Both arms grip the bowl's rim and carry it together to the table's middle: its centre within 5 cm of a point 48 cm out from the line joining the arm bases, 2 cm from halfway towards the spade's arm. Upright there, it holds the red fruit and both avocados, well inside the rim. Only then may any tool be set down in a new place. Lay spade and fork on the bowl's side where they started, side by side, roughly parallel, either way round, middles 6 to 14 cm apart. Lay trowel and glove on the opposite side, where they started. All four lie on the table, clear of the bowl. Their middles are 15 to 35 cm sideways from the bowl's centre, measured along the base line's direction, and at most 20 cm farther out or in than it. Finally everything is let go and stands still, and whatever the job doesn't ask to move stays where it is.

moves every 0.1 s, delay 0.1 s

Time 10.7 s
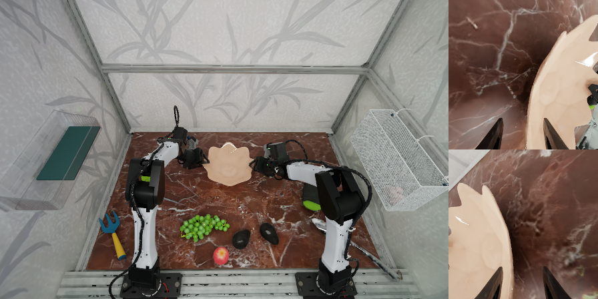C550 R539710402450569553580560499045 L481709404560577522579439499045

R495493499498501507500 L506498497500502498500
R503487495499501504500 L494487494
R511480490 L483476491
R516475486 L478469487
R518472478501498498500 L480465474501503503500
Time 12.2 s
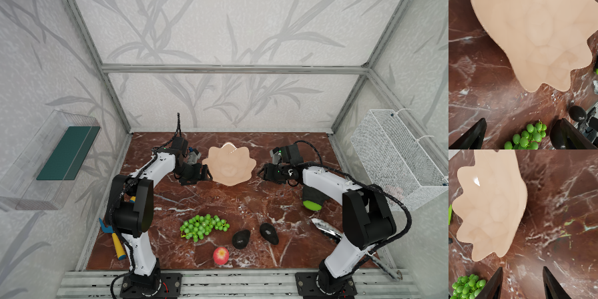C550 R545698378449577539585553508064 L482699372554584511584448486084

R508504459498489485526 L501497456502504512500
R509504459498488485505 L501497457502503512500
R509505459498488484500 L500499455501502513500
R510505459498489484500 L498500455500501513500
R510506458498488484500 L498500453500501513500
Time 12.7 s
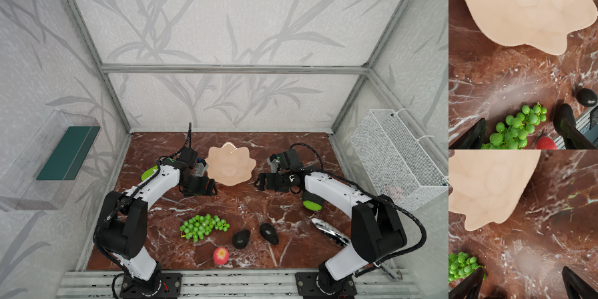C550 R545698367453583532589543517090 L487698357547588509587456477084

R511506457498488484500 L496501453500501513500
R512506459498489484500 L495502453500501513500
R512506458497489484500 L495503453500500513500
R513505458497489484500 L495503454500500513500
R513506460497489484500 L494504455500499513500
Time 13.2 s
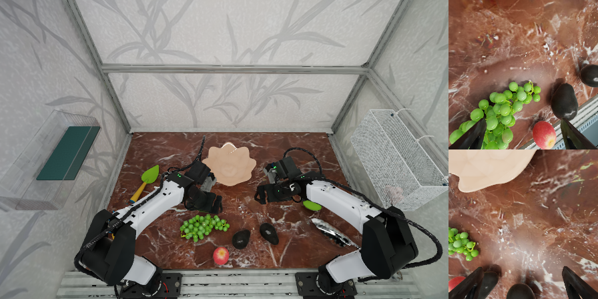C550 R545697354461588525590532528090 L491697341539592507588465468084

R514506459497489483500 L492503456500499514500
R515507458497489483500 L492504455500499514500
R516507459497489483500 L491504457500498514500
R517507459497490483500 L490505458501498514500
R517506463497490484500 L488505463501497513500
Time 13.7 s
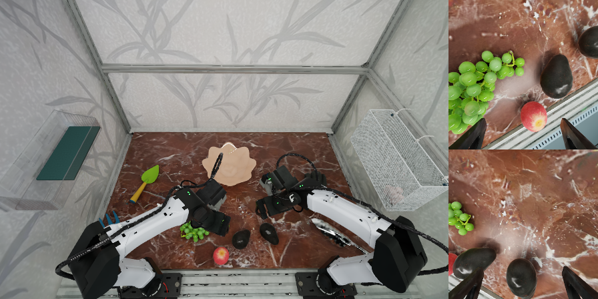C550 R545697339470594518589521540090 L497697321530595503588473460084

R517506466497491485500 L487505468502496513500
R518506471497493486500 L485504474502496512500
R517506478498495488500 L483504485502495510500
R516505481498496489500 L483503489503495509500
R516505482499496490500 L484502491503495508500
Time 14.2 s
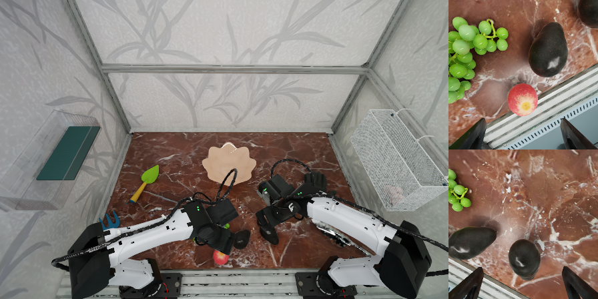C550 R546698331477596514587514547090 L498697311523597502589480458084

R515504482499496490500 L486502489504497508500
R515504484499497491500 L486501491503497507500
R515504485498497491500 L485501493504497507500
R515505486498498491500 L485501494504497507500
R514504485499498491500 L486501494504497507500
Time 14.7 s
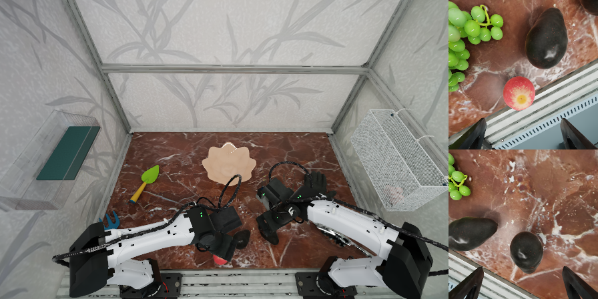C550 R546698327480597512585512551090 L499697306520598501588482457084

R514504486499498492500 L486500495504497507500
R514504489499498492500 L486500498504496506500
R515504491499499493500 L486500501504496505500
R514504492499499493500 L486500504504496505500
R514504493499499493500 L486500504504497505500
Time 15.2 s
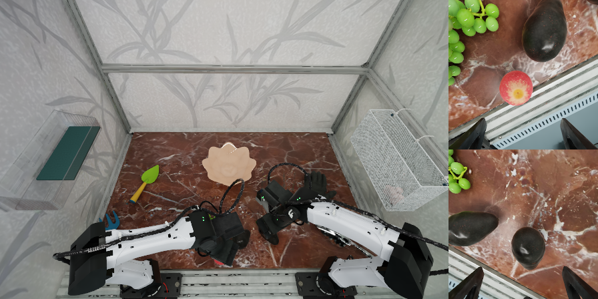C550 R546698326481598511585510552090 L499698303519598501589484457084

R513504493499499493500 L486500504504497505500
R513504493499499493500 L486500504504497505500
R512503494500499495500 L488499503503498504500
R509502496500500496500 L491499502503499503500
R505500498 L494500501
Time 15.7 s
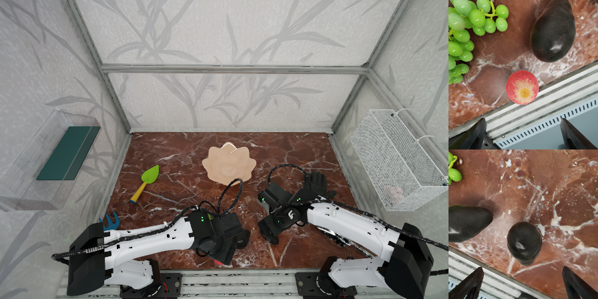C550 R549699324485598511585507552090 L497697304516599504590487458084

L497501500
L498502499
hold
R498500501 L500502499
R498500501
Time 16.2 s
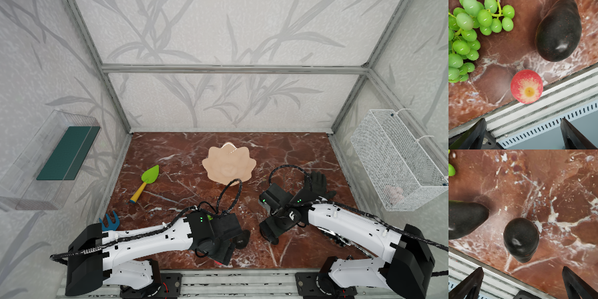C550 R550699324487599511585505552090 L496697304514599506590490459084

R498500501
R498500501
R498500501
hold
R498500501
hold
hold
R498500501
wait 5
R498512503 L503515500
R496525504 L506529501
R496532504500499500500 L508535501
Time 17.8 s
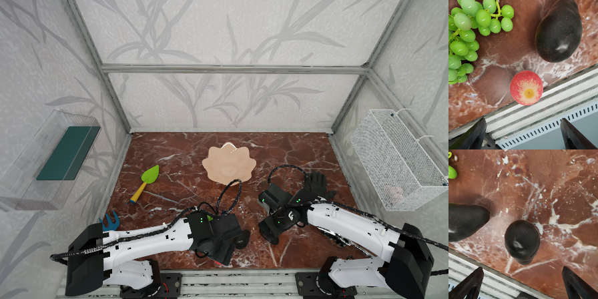C550 R548701325487598511585506552090 L495701304514599506590490458084

R497538504 L513538502499499499500
R494538507 L517538504500499496500
R494535508 L517534504500499496500
R496523506 L515521504501499496500
R497510505502499502500 L514507504501499495500
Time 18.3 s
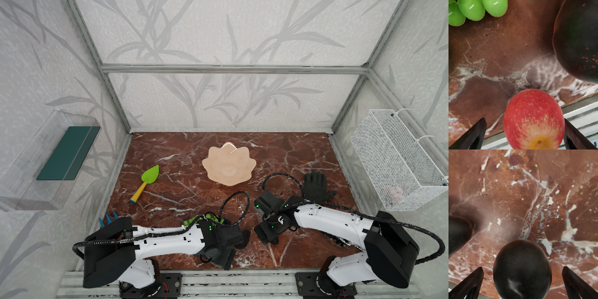C550 R547714325489599509585505552090 L497715304511599504591492458084

R498503503 L511500503501499496500
R502503500 L505500501
R504503499 L502501500
R505504498
R504503497499499499460 L501501500499500500460
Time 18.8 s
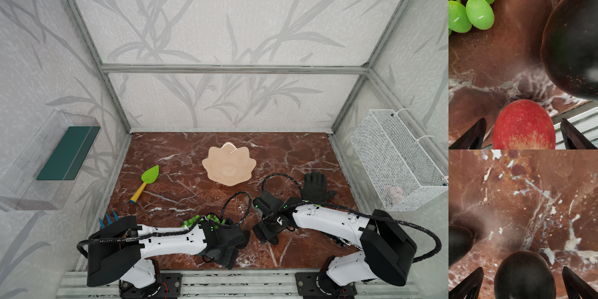C550 R546715327486598512585506553090 L500716305515599506590489459084

R503502498499499499460 L500501499499500500460
R502501499500499500460 L500500499499500500460
R501500499500500500460 L500500500500500500460
R501500499500500500460 L500500500500500500460
R501500499500500500460 L500500500500500500460
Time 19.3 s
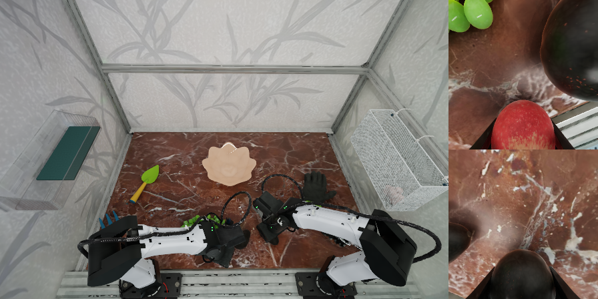C550 R546715326487598511584505553057 L500716305515599505590489459053

R501500499500500500460
R501482499 L500481500
R501463499 L500463500
R500451500 L500451500
R497446503 L501446501
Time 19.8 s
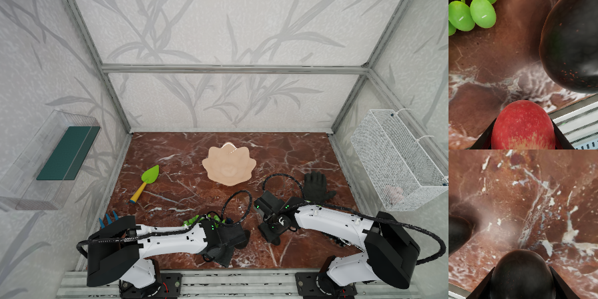C550 R547711326487599511584505554057 L500712305514599505591489459053

R500457500 L496456499
R504469496497500498490 L491467497
R504481496497500498490 L491479497499500503490
R502486497 L493485498
R500490499 L496488499
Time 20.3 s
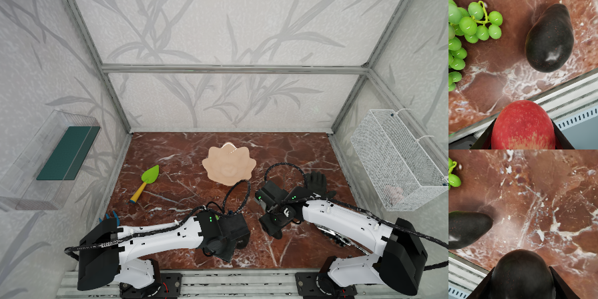C550 R547699326487599511584505553057 L501700305514599505591489459053

R498490500 L498489500
R496490502 L500489500
R496489502 L501488501
R496491503 L501490501
R497494501 L501493501
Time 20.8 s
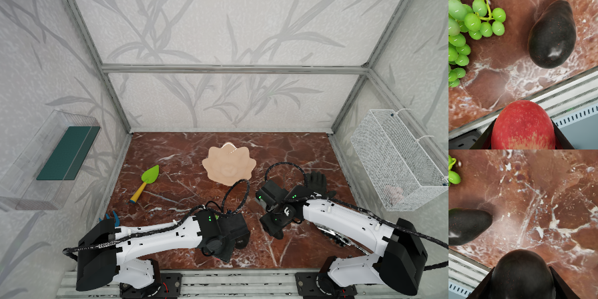C550 R547698326487599510584505553057 L500699305514599505591489459053

R499498500 L500498500
hold
hold
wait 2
L500499516502501500490
L500499531503502500490
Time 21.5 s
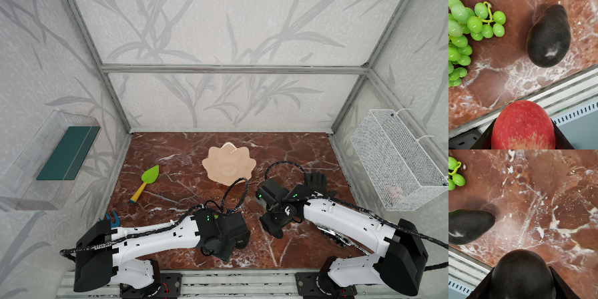C550 R547697326487599510584506554057 L500697305515599505590489459053

L500499537504503500490
L499502541504505501490
L500503542504507502490
L502502543504508501490
L504502545505508501490
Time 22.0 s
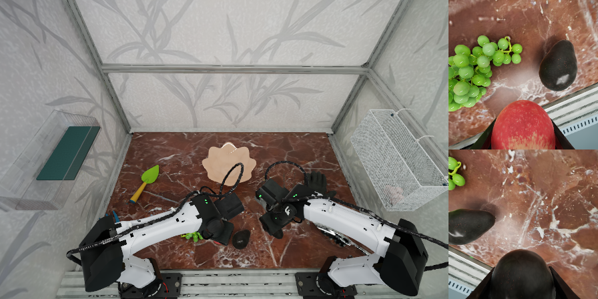C550 R547697326487599510584506554057 L499696319514599508591490459053

L503502546505509500490
L503502545505508500490
R501499502 L503502546506508500490
R502499503 L504502547506509500490
R502499504 L503502546505508500490
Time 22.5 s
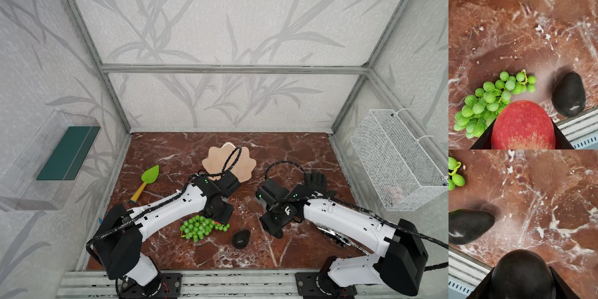C550 R547697326487599510584506553057 L499695336514598512589493455053

R505499509501499500490 L502502548505508500490
R507500513 L502503548506508500490
R509500516502498500490 L503503546506507500490
R508500517502497500490 L503503547505507500490
R507501517502496500490 L502503549505507500490
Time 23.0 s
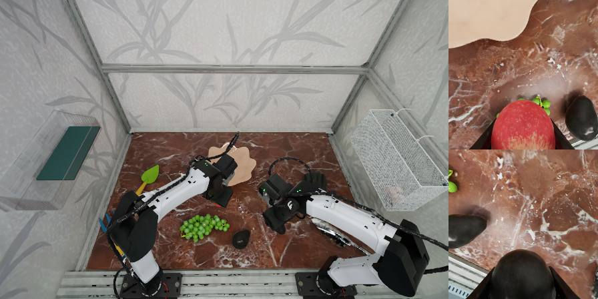C550 R550696331487598512585505552057 L499694355514597517586496449053

R506501518502496500490 L501503547505507500490
R506502519501496500490 L500504546505507501490
R506503519501496500490 L500504547505507501490
R505504518501496500490 L501504546505507500490
R505504518501495500490 L498505546504506501490
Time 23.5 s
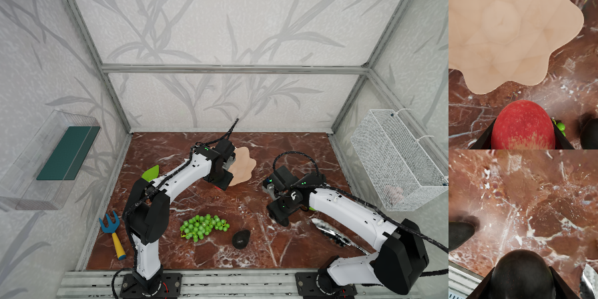C550 R555695338486598514585504553057 L500693373515596523584500445053

R505504520501495500490 L498506545504506501490
R505504520501496500490 L499506543503506501490
R505503520501496500490 L498508543503506501490
R505503520501496501490 L498510544503507502490
R504503519501496501490 L498511542502506502490
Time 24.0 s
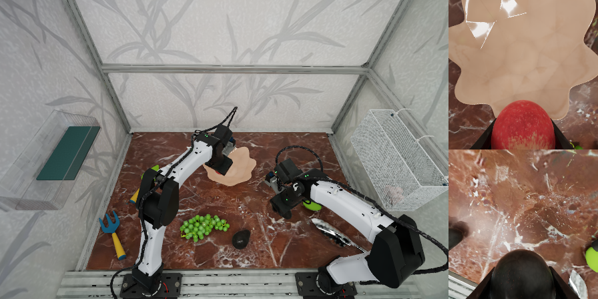C550 R558695344486598516584503555057 L500692389516595528582503442053

R504504520501496501490 L499520539502506502490
R504505520501496500490 L500529536502506501490
R503505520501496500490 L501533531502506501490
R503504520501496501490 L504538529502505500490
R503504520500496501490 L507539528503504499490
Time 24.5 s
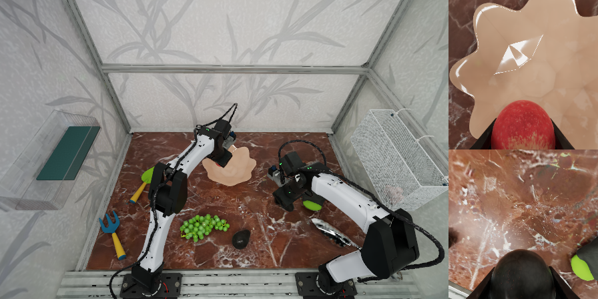C550 R561695352485597517582503557057 L500700402515595529579506438053

R504504527501496501490 L509541527504503499490
R505504534501496501490 L509543527504502498490
R504504538502495501490 L507531522504502498490
R503504540502495501490 L505518518504502498490
R496504539502495501490 L502500513504502498516
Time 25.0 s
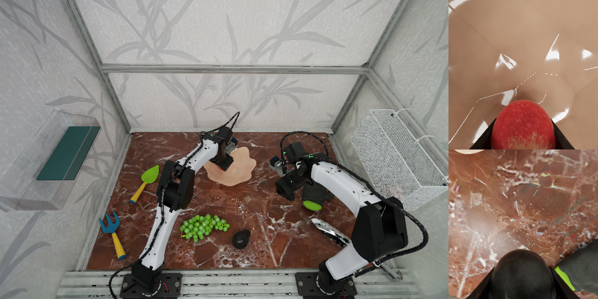C550 R564694363484597519581502558057 L502712407515595527578506437053

R492504539502495501490 L500489510505502498516
R487505532502495501490 L497478503504501498515
R486506525501496501490 L493467496503501498500
R487507518500497501490 L491458492503501498500
R485507516 L492452482503502498500
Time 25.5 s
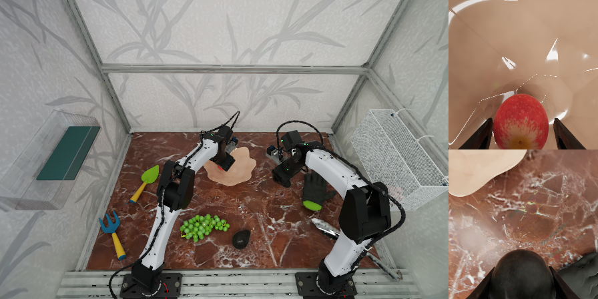C550 R562693378483596523579500561057 L502708406515595529577507437068

R483507515500497501490 L493455472501503497500
R482507513 L493466468499503498500
R480508512 L498481462498503498500
R480508512499498500490 L502493458498504498500
R481509510 L506499456498504498500
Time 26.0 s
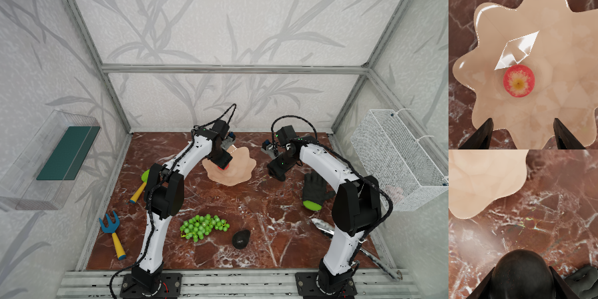C550 R557692385481595525577499563057 L498695394516595527577505436068

R481510508498499500490 L511497460500504496510
R481510509 L512494464502502495510
R482510509498500499490 L511494467503502494505
R481510508 L511495466502501494500
R481511507498500499490 L512496464502502494500
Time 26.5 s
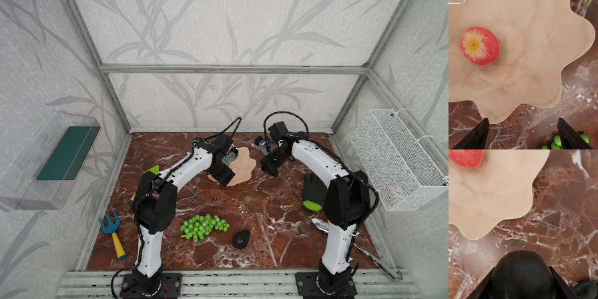C550 R551691389479594526576498565057 L500696378517596523573503432077

R483511507 L511498465502501494500
R483511508498501499490 L511499464501501495500
R482511508498501498490 L511499463501501494500
R482511507 L510499465501501495500
R482512507499501498490 L510501463500501495500
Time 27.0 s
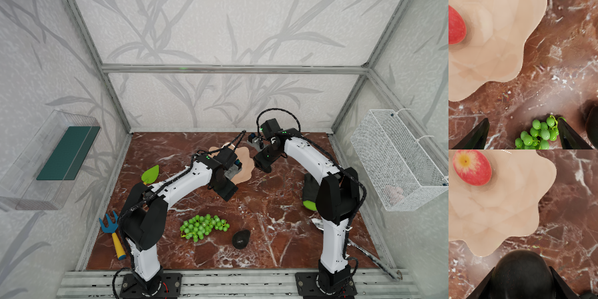C550 R543691394478594528575498567056 L503696359520596520571500430077

R482512507 L510500462500501495500
R483513507498501498490 L509502463500501495500
R482512508499501498490 L508502462500501495500
R482512506 L509502462500500495500
R483512505498501497490 L508503464500500496500
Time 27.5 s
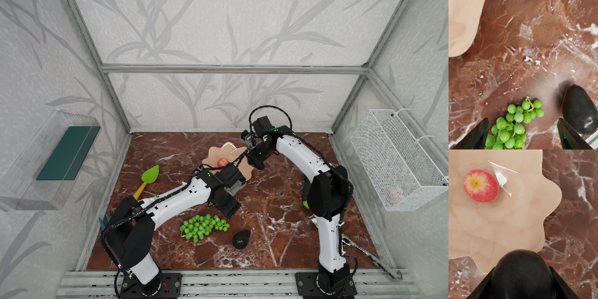C550 R537691397477593529574497568056 L506696344523596518568497427077

R482513507499500498490 L508504463500500496500
R482513506 L507504464499499496500
R484514505498501497490 L506505466499499496500
R488514503498501497490 L505504478500499497500
R490514501498501497490 L504504482500498497500
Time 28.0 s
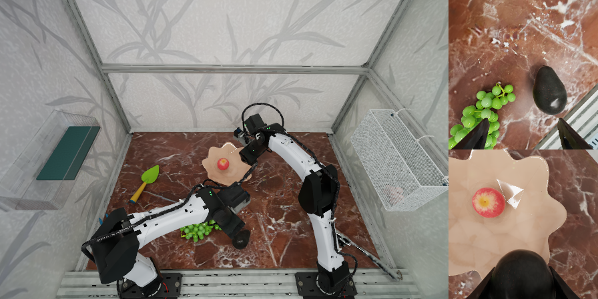C550 R529690401476592531572496569056 L509696327527595514565492425077

R492514500497502497490 L503504485501498498500
R491514502498502498490 L502505484
R491514502498502498490 L501504487501499498500
R492515500498501498490 L501505491
R493514501498501498490 L501505493
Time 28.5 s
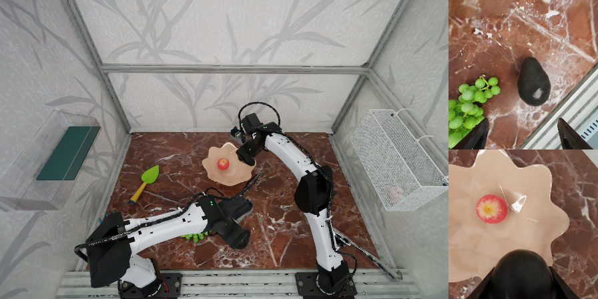C550 R527690402476592531572496569056 L510696321528595512565491425077

R493514501498501497490 L501505493
R493514501498501497490 L501504494
R493514501498501497490 L501504494
R495515499497502498490 L501504496
R496515499497502498490 L500505498
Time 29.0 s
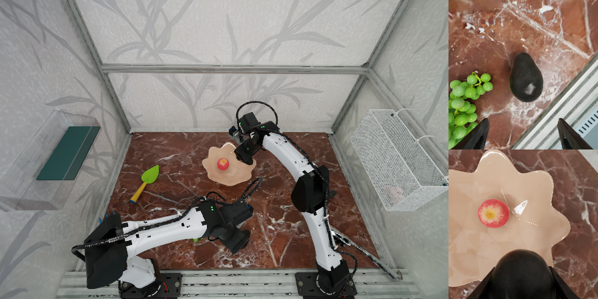C550 R525690403476592531572495569056 L511697317528595512565490425077

R497515498497502498490 L499504501
R497515499498501498490 L499504503
R497515499498501498490 L499504503
R497515499498501498490 L499504503
R498514499498501498490 L499504503
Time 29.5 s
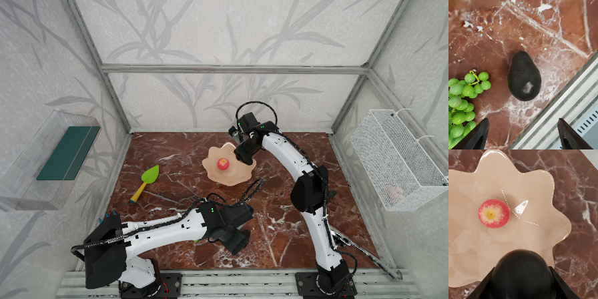C550 R525691403477592530572496569056 L511697316528595512566490425077

R498511500 L500503503
R500505500 L501501502
L501500502
hold
hold
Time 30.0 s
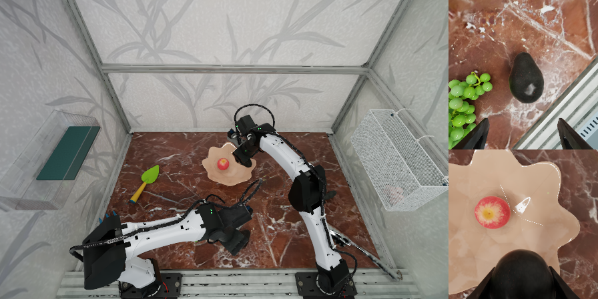C550 R524694402478593529573496569056 L511697317529595514566491425077

hold
hold
R497512505 L505515501498498499512
R494524509 L511528503497494499512
R493530511 L513535504496493499507
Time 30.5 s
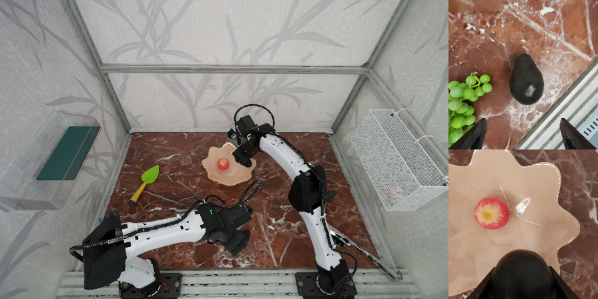C550 R524695403478593530573495569056 L511700317530594515567490427088

R492539512 L518541505496493499500
R491542513 L520542506497494498500
R491538512 L521538506498495497500
R493525509 L517525504498497497500
R496512505 L512512503499499497500
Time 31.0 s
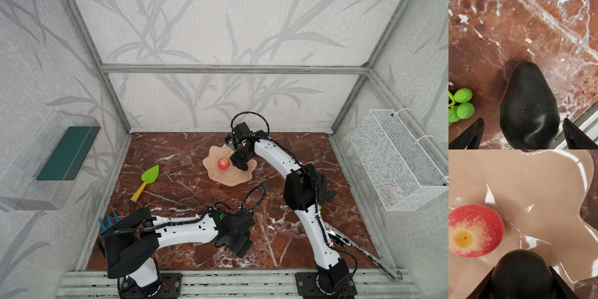C550 R521709407478593529573496569056 L516715319528595514573488432089

R498505502 L509504501
R500506500 L505504499
R501507499 L502506498
R501507498 L501506497
R501506498499500499519 L501506497498500502460
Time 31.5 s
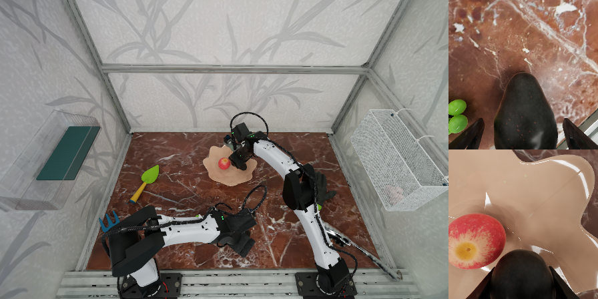C550 R520709408477593530573495569056 L518714320531594515572487432089

R501506498499500499519 L500505497498500502460
R501506498499500499517 L500503498498500501460
R500504499 L500502498499500501460
L500502499499500501460
R499498500 L500502499499500501460
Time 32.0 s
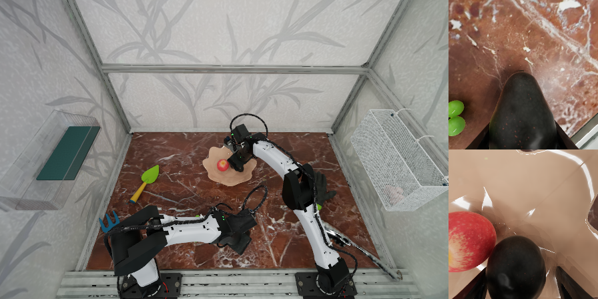C550 R521711408479593529573495569074 L518715319530594515573487433058

R503482495 L500483499
R506466490 L499464499
R508455488 L499453499
R509444487 L500445500
R508442488503500502500 L497451499
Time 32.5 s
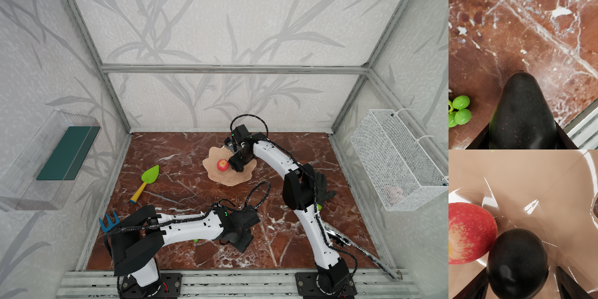C550 R522710405480594527573496569074 L519709320528595513573488433058

R507447490503500502500 L494459498
R505458493503500502500 L493473498
R503466496503500502500 L493481498
R502469498503500502500 L495484499
R501468499504500502500 L498483500502500497490
